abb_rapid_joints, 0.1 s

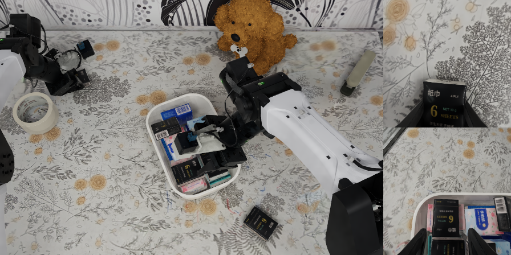R joints 24 116 93 -63 -41 -87, 316 -39 122, -22 62 -76, 92 39 5, 53. L joints 4 149 129 -50 22 62, 576 285 18, 34 -33 -88, -85 -50 -14, 42. Camera 52 -39 808, 44 2 -90, 2 -100 -1
T_ROB_R: MoveAbsJ [24.5,116.1,93.2,-63.0,-40.6,-87.4], vmax, fine, tool0;
T_ROB_R: g_MoveTo 53.0;
T_ROB_L: MoveAbsJ [4.3,149.0,128.9,-50.4,21.9,61.7], vmax, fine, tool0;
T_ROB_L: g_MoveTo 42.4;

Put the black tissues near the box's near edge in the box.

T_ROB_R: MoveAbsJ [23.7,105.5,80.5,-55.9,-37.5,-78.2], vmax, fine, tool0;
T_ROB_R: g_MoveTo 52.9;
T_ROB_L: MoveAbsJ [3.7,144.1,127.7,-52.2,21.9,61.0], vmax, fine, tool0;
T_ROB_L: g_MoveTo 24.8;
